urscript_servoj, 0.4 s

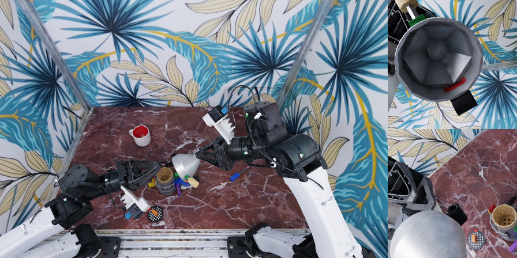R joints 29 67 101 -74 -41 2, 168 -92 426, 19 85 -49, 77 -44 -47, 22. L joints -47 42 36 14 24 97, 153 37 375, 31 -94 13, 20 -7 -98, 29. Camera -109 -65 883, 62 -1 -78, 0 -100 1
servoj([0.5016, 1.1776, 1.7556, -1.2840, -0.7080, 0.0406]) # right
rq_move(195) # right
servoj([-0.8242, 0.7250, 0.6307, 0.2424, 0.4229, 1.6860]) # left
rq_move(176) # left

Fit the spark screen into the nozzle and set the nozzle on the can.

servoj([0.5016, 1.1776, 1.7531, -1.2840, -0.7080, 0.0406]) # right
rq_move(236) # right
servoj([-0.9266, 0.8710, 0.7858, -0.2804, 0.2292, 1.5236]) # left
rq_move(173) # left
